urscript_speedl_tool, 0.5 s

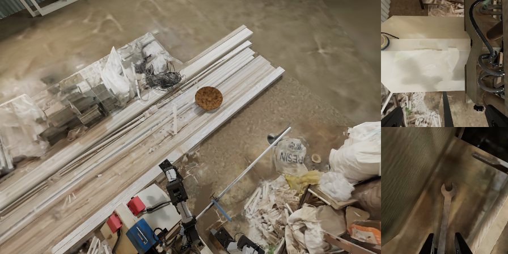R -33 1488 -151, -19 85 -49, -93 0 36, 24. L 79 1158 -384, -37 89 -28, -66 -3 75, 94. Camera 1524, 0 91 42, 100 0 0

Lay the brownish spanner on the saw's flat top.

speedl(in_tool([0.001, -0.007, 0.022, 0.01, 0.02, 0.03]), a=5) # right
rq_move(187) # right
speedl(in_tool([0.000, 0.000, 0.000, 0.00, 0.00, 0.00]), a=5) # left
rq_move(0) # left
